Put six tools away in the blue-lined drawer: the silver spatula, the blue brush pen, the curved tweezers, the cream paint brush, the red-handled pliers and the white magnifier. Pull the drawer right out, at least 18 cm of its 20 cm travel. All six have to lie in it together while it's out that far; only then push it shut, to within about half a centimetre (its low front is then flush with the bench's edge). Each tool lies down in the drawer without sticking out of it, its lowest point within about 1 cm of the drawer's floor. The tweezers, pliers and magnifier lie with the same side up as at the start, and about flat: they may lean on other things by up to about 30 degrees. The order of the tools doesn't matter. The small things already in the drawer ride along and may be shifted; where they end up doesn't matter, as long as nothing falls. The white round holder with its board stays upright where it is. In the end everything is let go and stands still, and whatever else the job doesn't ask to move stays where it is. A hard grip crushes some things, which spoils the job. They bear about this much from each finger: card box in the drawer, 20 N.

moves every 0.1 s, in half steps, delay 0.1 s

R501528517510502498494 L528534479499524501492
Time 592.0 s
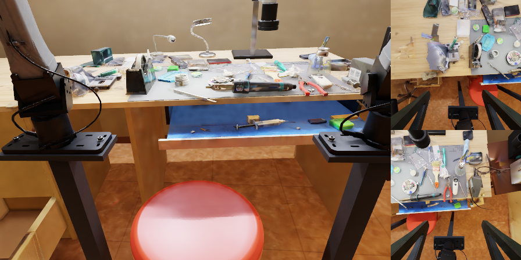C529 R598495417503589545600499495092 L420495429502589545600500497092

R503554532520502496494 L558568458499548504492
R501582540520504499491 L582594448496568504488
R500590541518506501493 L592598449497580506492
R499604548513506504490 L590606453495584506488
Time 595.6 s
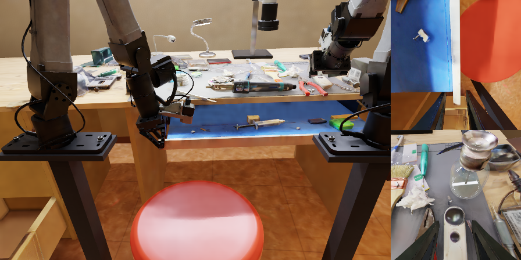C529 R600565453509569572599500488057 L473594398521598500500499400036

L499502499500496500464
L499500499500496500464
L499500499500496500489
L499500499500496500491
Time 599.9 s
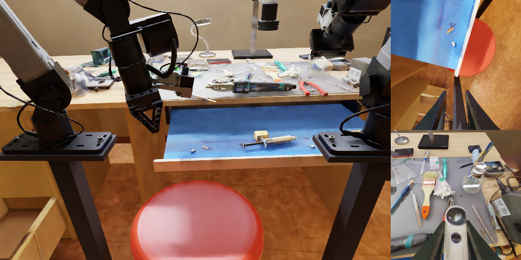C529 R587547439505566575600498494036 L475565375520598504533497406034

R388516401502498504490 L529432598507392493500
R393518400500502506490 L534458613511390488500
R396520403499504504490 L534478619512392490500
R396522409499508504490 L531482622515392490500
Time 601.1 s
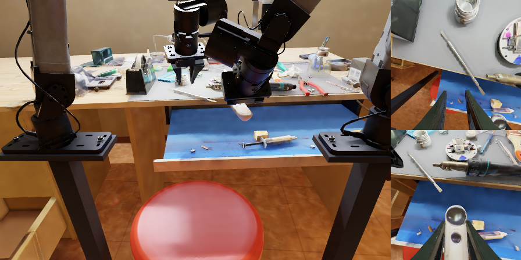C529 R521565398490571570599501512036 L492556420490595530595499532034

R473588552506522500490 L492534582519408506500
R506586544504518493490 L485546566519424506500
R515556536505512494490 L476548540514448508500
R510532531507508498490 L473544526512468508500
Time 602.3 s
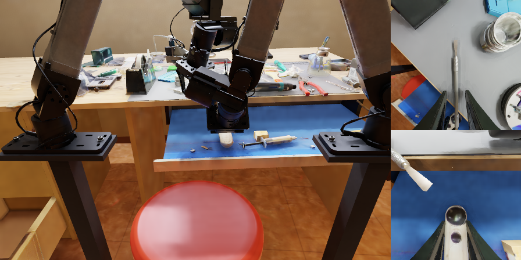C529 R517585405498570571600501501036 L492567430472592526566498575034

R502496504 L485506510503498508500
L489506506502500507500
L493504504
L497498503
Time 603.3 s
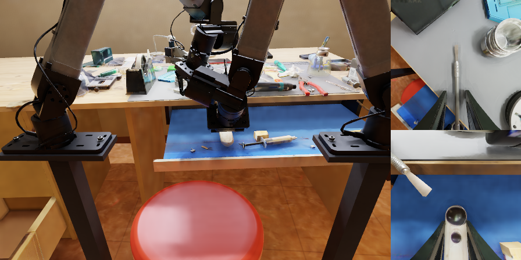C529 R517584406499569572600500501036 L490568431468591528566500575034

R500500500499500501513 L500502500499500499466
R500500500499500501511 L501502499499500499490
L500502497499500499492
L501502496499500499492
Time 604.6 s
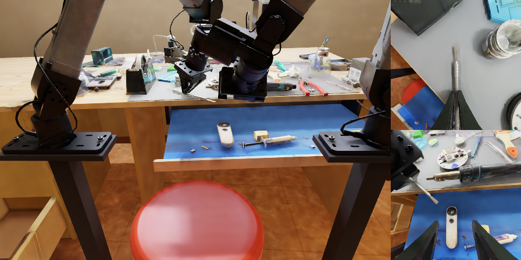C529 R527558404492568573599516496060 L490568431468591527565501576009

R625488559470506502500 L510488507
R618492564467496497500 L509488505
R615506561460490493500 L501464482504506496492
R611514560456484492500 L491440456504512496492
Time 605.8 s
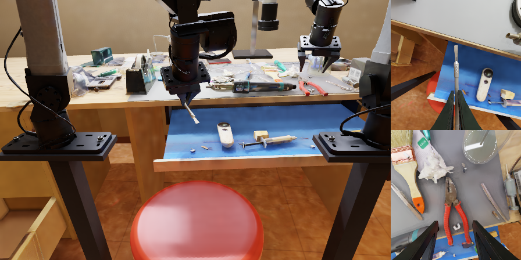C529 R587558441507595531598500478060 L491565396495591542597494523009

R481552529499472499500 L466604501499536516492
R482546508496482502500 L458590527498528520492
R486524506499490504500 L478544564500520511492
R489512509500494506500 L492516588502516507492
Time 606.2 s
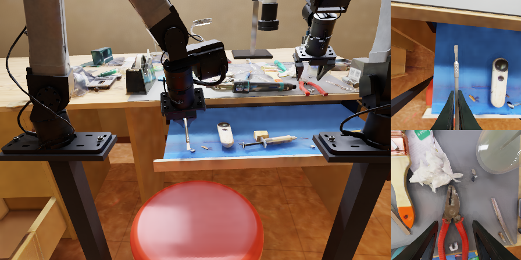C529 R588565446506595530599497490060 L491579399503590543599493508009

R488508508500494506500 L491516577500514508492
R488508508500496506500 L498524561500516508492
R488508508500496506500 L490538526499514510492
R488508508500496506500 L480546504495512512492
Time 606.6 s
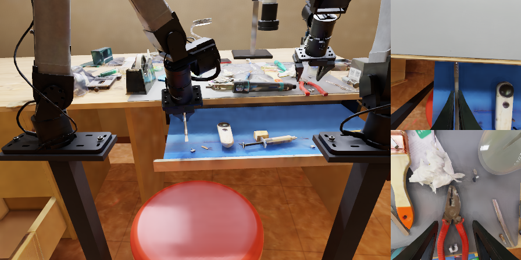C529 R588566446506595530600497491060 L490581410502590544600494506009

R488508508500496506500 L476538491495510512492
R488508508500496506500 L471530487495508512492
R490504507 L474522487496506510492
R493500507 L477518489496504507492
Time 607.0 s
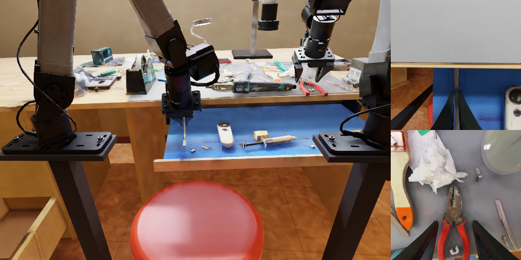C529 R587567446504596529600498492060 L489584411502590543600497503009

R495498506 L480518489497504506492
R497498503 L480518489497504506492
L480516489497504509492
L480516489497504509492
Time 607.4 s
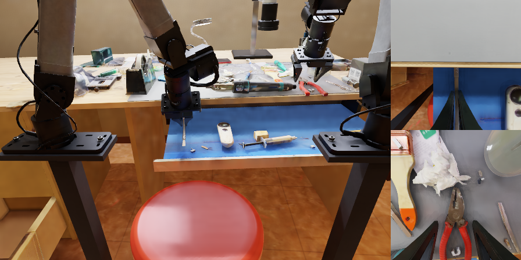C529 R586566447503595530600499492060 L489585410502590543600497503009

L483514492497504506492
L488508495
L496504499
hold
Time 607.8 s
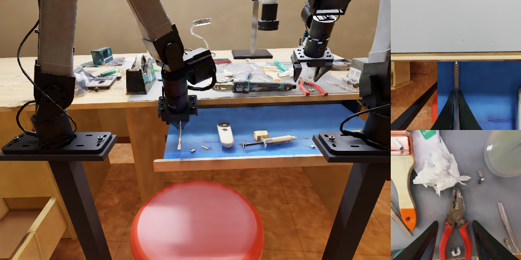C529 R586566447503595530600499492060 L486587409500591541600500501009

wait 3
R500504500
R500508500
R500508500500500500460 L500500500500498500514
R501506499501500499460 L500500500500498500513
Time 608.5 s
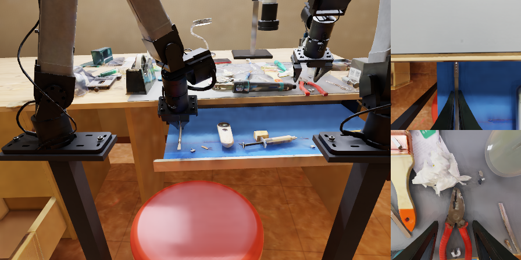C529 R586567447503595530600499492041 L486587409500591541600499501011

R500504497500500500460 L500500500500498500510
R501504496500502500465
R503504497500502497465
R501504496500502497465
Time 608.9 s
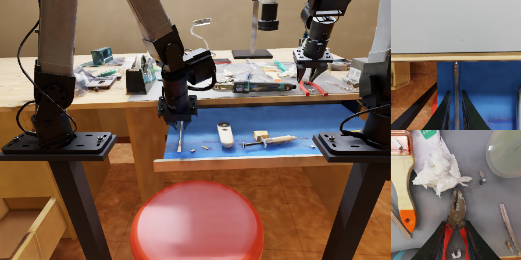C529 R586567447502595530600500493035 L486587409500591541600500501021

R501478487501500499490 L517452511505500494500
R499452477504498498490 L535404521508502488500
R502424472506486497490 L552356535514506483505
R506400470510474495490 L567328546519510477505
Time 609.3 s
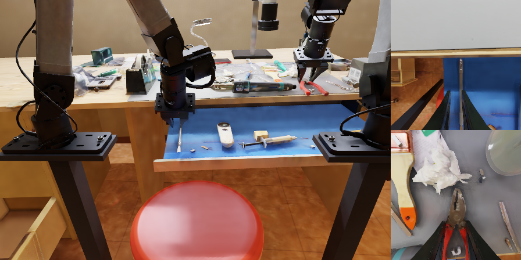C529 R586566446502596529600500493036 L485581409497592540600503501022

R508416459510452493490 L561328546518514481507
R512440443508434491490 L554332545516516485505
R512472426504416490490 L564372560515520490500
R507492416500404489490 L579408574515520495500
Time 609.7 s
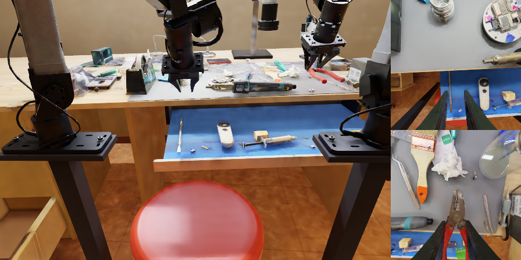C529 R588555440500595533599495515036 L493557415505589545600496497030

R503496418502396489490 L595450594515522498500
R500494421507392490490 L608482607516524501500
R500492421510390493490 L612494615517524502500
R499494422510390493490 L613490616518524501500
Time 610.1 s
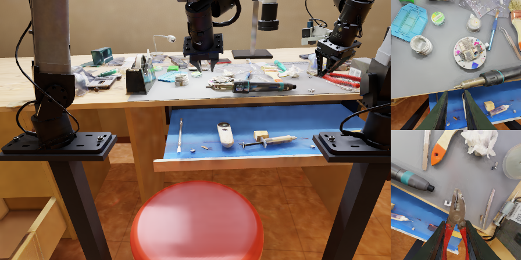C529 R591556427490596528581491558036 L509551431511585551599494488030

R496502425511390494490 L613488616518524501500
R493508431513392495490 L613490616518524501500
R490544444508402500490 L609496612517524502500
R486576454507412501490 L604504605514524502500
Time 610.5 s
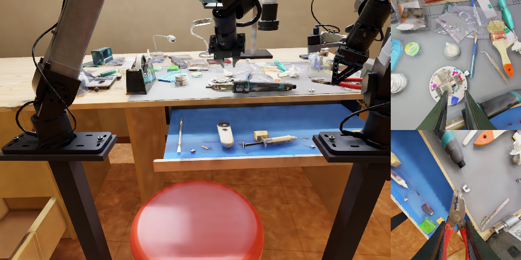C529 R594559415480596522538487592036 L529554453517580557597495478030

R480606462502426504490 L588518588511524502500
R479620464497438506490 L575528575510522501500
R479602470499456507490 L554534553508518500500
R482584472499468507490 L541534538507514498500
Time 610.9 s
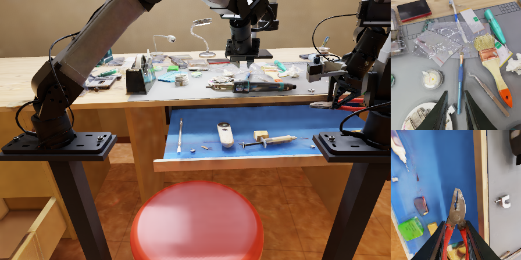C529 R593576413475596515509487599036 L540560465521578559596497471030

R486556476499482507490 L520536516504510501500
R487538479499490507490 L509538503500508503500
R488518481497496509490 L503522500500506503500
R487508482497498509490 L501518499499506504500
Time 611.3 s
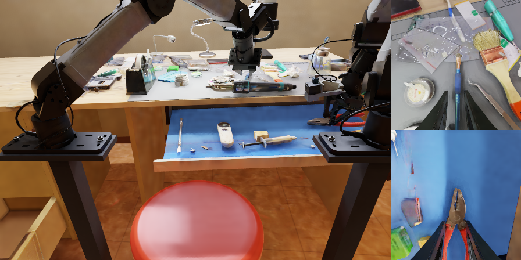C529 R592585411474596513499486599035 L543566467522578559595498468030

R487502485497498509490 L500516497499504504500
R488502486499500507490 L501514499
R488502486497500506490 L501510499
R487502485497500506490 L501508499
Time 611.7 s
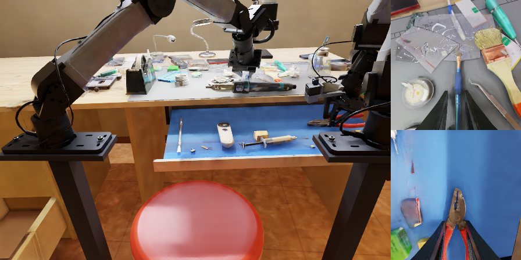C529 R592586411473596513498486599035 L543567467522578559594498467030

R490500488497500506490 L501506499
R491498492
R497498497
hold
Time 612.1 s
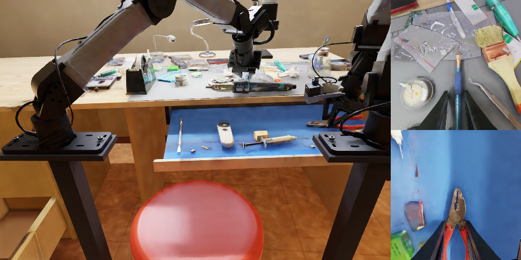C529 R591586410471595512498487599035 L543568467522578558594499466030

hold
hold
hold
R500498500500500500521 L501498501500500500470
R500498500500500500521 L501498501500500500470
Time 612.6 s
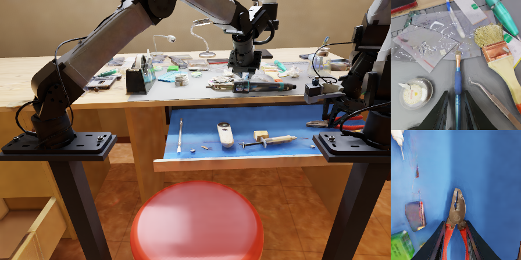C529 R591586410471595512498487599036 L543568467522578558594499466021

R500498500500500500518 L501498501501500499488
L501496501501500499488
L501496501500500500488
hold
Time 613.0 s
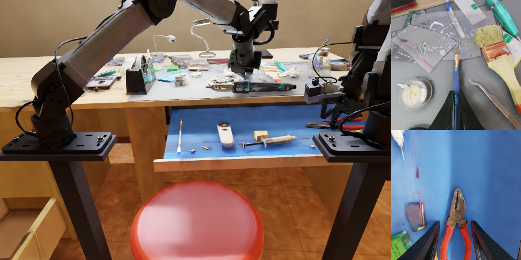C529 R591586410471595512498487599054 L543568467522578558594499466013

R506464517506504497500 L503432503504500493490
R511430532511506497500 L507366504509500487490
R510402539514518494495 L489358482508496488490
R506394541513528495495 L476350461508492488490
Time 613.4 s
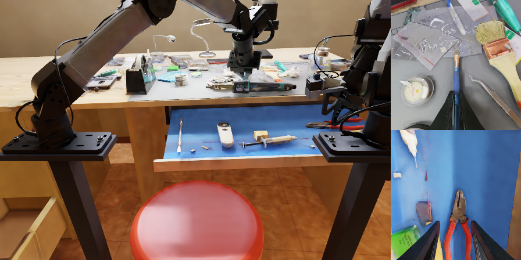C529 R590580409471595512500487599054 L542567466520580556594500465013

R498386528507544501490 L462366429511488485490
R495380526504556501492 L451402400509482487490
R487386543504566504491 L447444369507480490490
R481398559504572507495 L444464355505478491490
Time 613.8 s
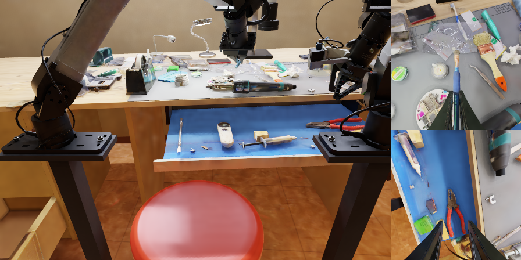C529 R590562411474594520520485597043 L534553455520578559595498469013

R470436582500578511500 L434470354505476491490
R461464595496582516500 L429468360505474491490
R451480611496586519500 L427464364507472490490
R448490621498588520500 L429466365508470488490
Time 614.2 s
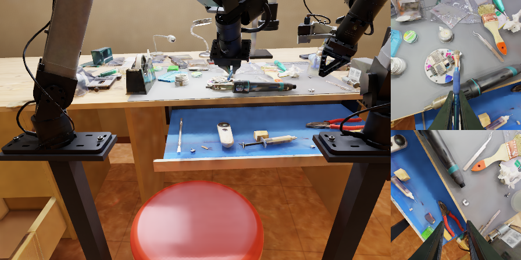C529 R582552424477592531555486582039 L522554426514580558597501476013

R445492624501590520500 L430470367509470487490
R445492624501592520500 L430474369509468487490
R449492622502592518500 L437500395509468487490
R451494623503592517500 L446522417509470484490
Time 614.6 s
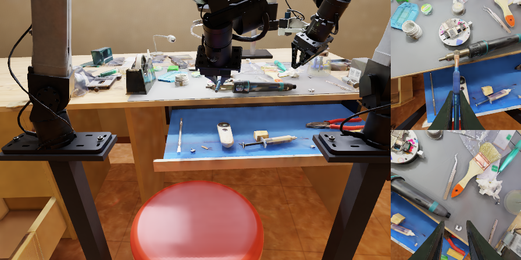C529 R572551442482590540583492555039 L512554403507580559599503485013

R460506613508590512500 L455566455508472488490
R467518606507588510500 L464598480507474490490
R483534583506578505500 L470614500507478496490
R493542570507568501500 L462622503504484504490
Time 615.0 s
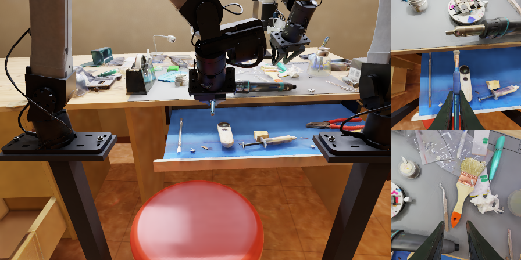C529 R565555457493589545598498521039 L508570397504579561600498496013

R503544547506550497500 L468594508504488504490
R504542534504536496500 L472572512504490501490
R505538521503524494500 L479546513506494500490
R502538510500516494500 L478532515504494501490
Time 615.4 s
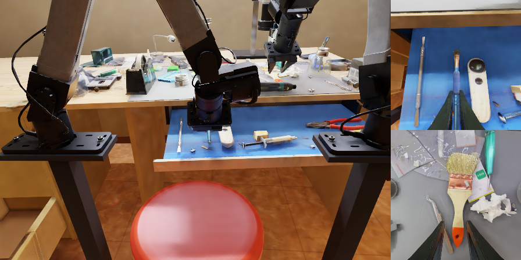C529 R566562460501590544600498502039 L506584397502580560600498498013

R506528508501512493500 L481514512506496503490
R510520510503510494500 L483504509506496503490
R509516508503508494500 L485498505506498503490
R507518504500506494500 L486498506506498503490
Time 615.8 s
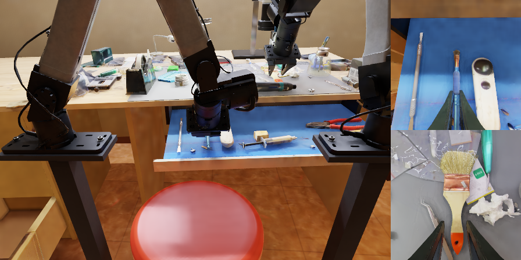C529 R566564461503589545600497498039 L505587398502580561600498500013

R506518503500506494500 L486498506506498503490
R506518503500506494500 L486498506506498503490
R506518503500506494500 L487496505
R506518503500506494500 L493496504
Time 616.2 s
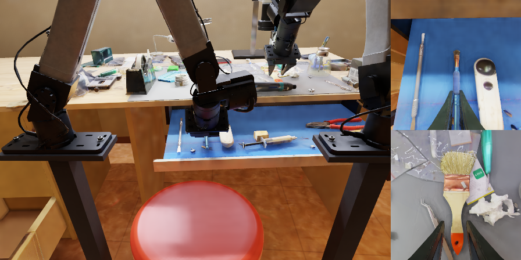C529 R566564461503589545600497498039 L504587398501579561600499500013

R506518500498504496500 L497496503
R503512500 L499496501
R500506500
hold
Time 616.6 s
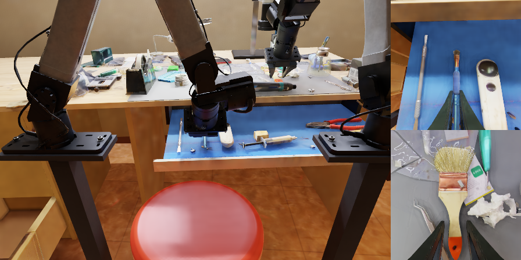C529 R568566461506589544600495495039 L503587399500578563600500500013

hold
L503498500
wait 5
R497500500500500500461 L503498500499500499514
R499500501500500500461 L503498500499500499514
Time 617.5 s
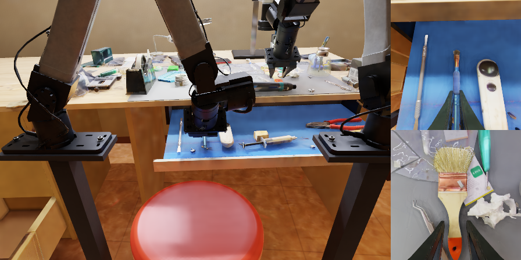C529 R567566461506589545600495495030 L503587399500578563600500500014

R500500500500500500479 L503498500499500499511
R500500500500500500480
R500500500500500500480
hold
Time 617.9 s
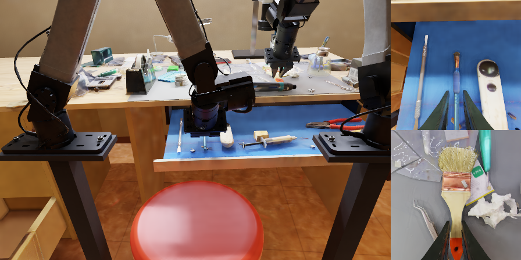C529 R567567461506589545600495495021 L503587399500578563600500500025

R496440510508496500490 L503470494497504500500
R489382520516492501490 L505440488497510500500
R483350509518480498490 L503434473495522506500
R476328511527466500490 L500448459491534513500
R474364478525446499490 L484480438488548527500
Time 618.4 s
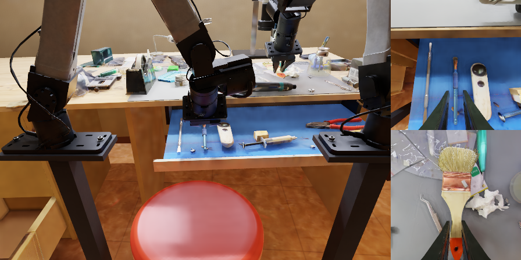C529 R567559459506590543600493499021 L504578398503579562600498498025

R473412444517430499490 L476500420486560536500
R474460405507414496490 L471514410486566542495
R474486391503404494490 L470518409487566543495
R472486389505398494490 L464528409492566547494
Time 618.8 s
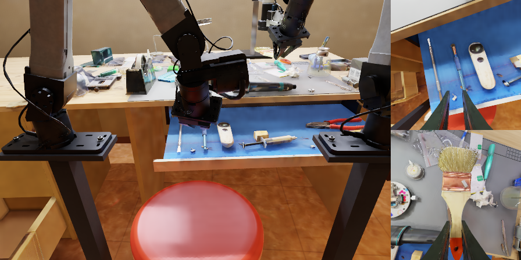C529 R563548448492588547595491531021 L499576387505583556595513471022

R472482389507394496490 L459534409495566550500
R471480388508392497490 L459532412500564550500
R469482389511392500490 L459532415502560548500
R468484391513392501490 L470528412506558544495
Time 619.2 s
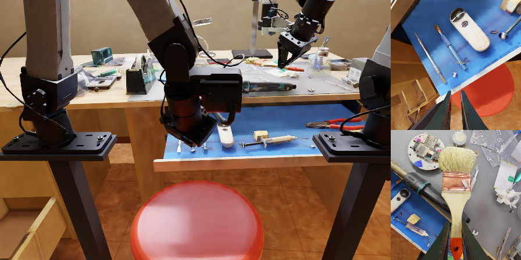C529 R560550429474590535568491573021 L494579373505585552576531443018

R469484392513392504490 L481524409510556539495
R473502409514404505490 L484522409513556536495
R478518427519414506490 L484520411514554532500
R490562449513438507490 L465528435521552536500
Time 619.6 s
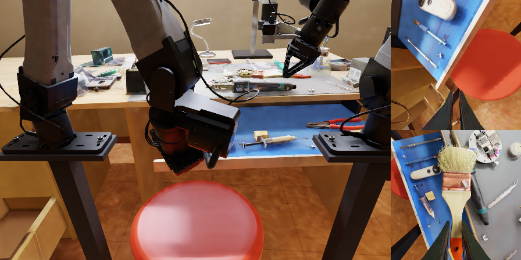C529 R557553411461591517520490598021 L489582357503583556544549425011

R498594470507456507490 L452536452527550539500
R504612484503472506490 L464544469528546532500
R508616483499480504490 L481546474523544525500
R505592488500486506490 L494540483520536516489
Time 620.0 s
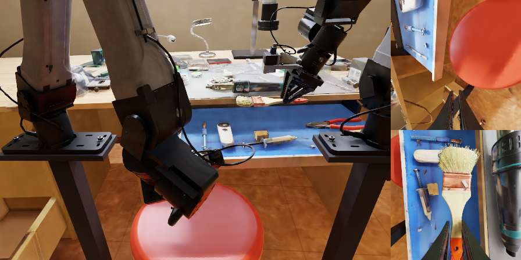C529 R557570408459590514503487599021 L481588351503577564519562424011

R503574491499490507490 L498534490519532515489
R498548496499494507490 L503522494513522509500
R496530496499496507490 L504512496510516507500
R496510499500498508490 L507506496507512504500
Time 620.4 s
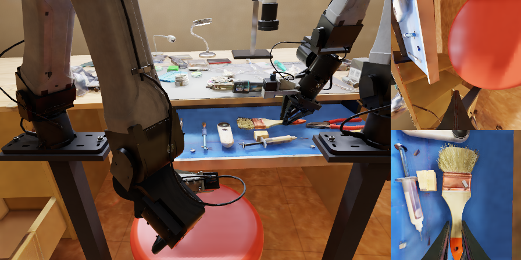C529 R558584408459591511499487599021 L480592350506573568507568427000

R496498499500498508490 L505506494504510504500
R496494499500498508490 L503508494504510504500
R494492500502500510490 L503508494504508504500
R494492500500500508490 L501506496504506504500
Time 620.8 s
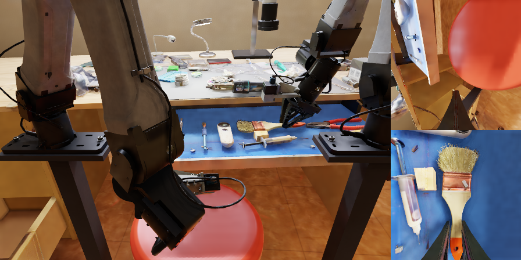C529 R558585407459591511498488599021 L480593350507572569505569427000

R494492500500500508490 L503504497
R496492502502500507490
R497494500
R497496500
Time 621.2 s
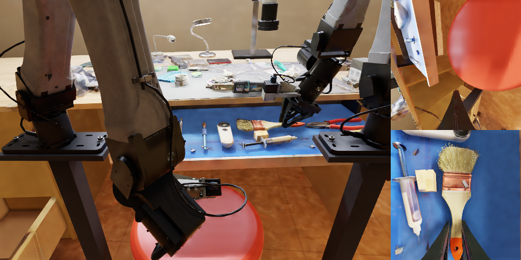C529 R558585407457590511499488599021 L481593349508572569503569428000

R499496501
R500496503
R502496504
R502496504
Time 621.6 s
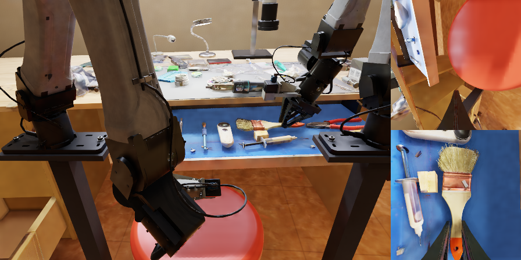C529 R558585407456589510499488599021 L481593349508571570502570428000

R502496504
R500496503
hold
hold
hold
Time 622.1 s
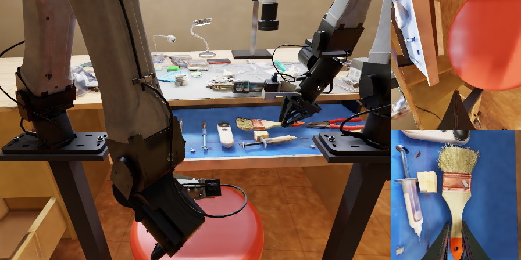C529 R558584407456589511499487599021 L481593349508571570502570428000

hold
R500500500500500500514
R501500501500500500513
R501500501500500500511
hold
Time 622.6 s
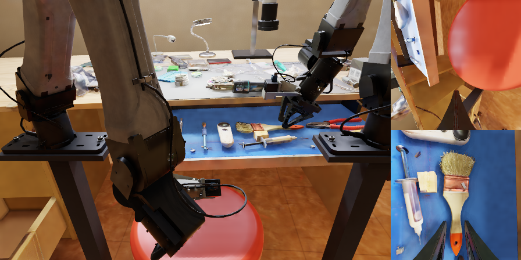C529 R558584407456589511499487599032 L481593349508571570502570428000

hold
hold
R496456519506504500500
R493412534511508502500
R490368546513522504500
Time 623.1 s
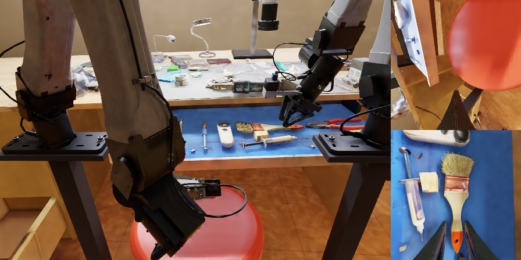C529 R558581407456589512499487599032 L481593349508571570502570428000

R488348549512534505500
R490352551504550507494
R492360561502562507494
R496410598493578510500
